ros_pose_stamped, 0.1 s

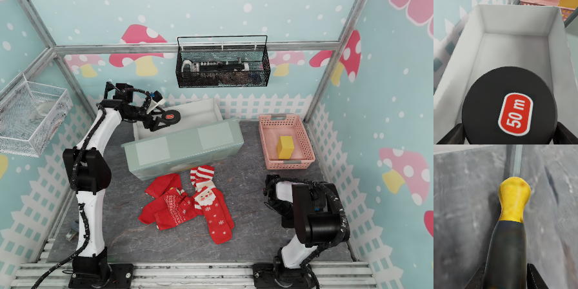R 178 -406 23, -15 -65 -75, -98 20 2, 35. L 563 142 207, 34 -76 -55, -92 -40 -2, 75. Camera -120 -78 881, 62 0 -78, 0 -100 0
right_pose: {position: {x: 0.1784, y: -0.4058, z: 0.0226}, orientation: {x: 0.595, y: -0.721, z: 0.217, w: 0.280}}
right_gripper: {position: 0.0346}
left_pose: {position: {x: 0.5626, y: 0.1424, z: 0.2073}, orientation: {x: 0.734, y: -0.485, z: 0.402, w: 0.253}}
left_gripper: {position: 0.0750}

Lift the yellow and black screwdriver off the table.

right_pose: {position: {x: 0.1882, y: -0.3966, z: 0.0653}, orientation: {x: 0.593, y: -0.723, z: 0.226, w: 0.273}}
right_gripper: {position: 0.0219}
left_pose: {position: {x: 0.5683, y: 0.1462, z: 0.1768}, orientation: {x: 0.736, y: -0.497, z: 0.391, w: 0.242}}
left_gripper: {position: 0.0622}
